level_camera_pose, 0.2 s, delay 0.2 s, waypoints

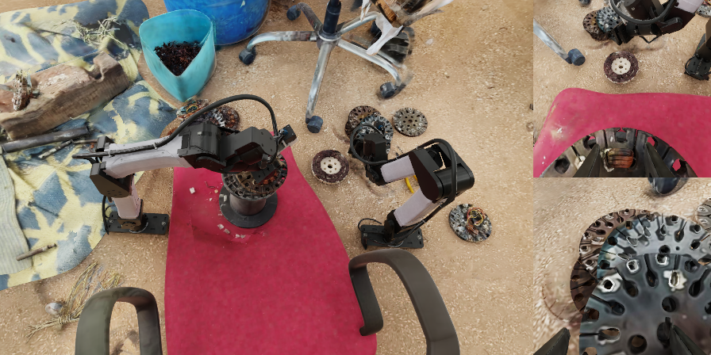R 366 998 622, 10 54 83, 98 10 -19, 76. L 29 717 393, 60 71 37, 47 7 -88, 34. Camera 1043, 0 90 43, 100 0 0
R592749406510554583598510481076 L507679348560571537547507412034

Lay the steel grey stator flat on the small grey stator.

R592749406511554583598510481075 L506680348558573537547507412033
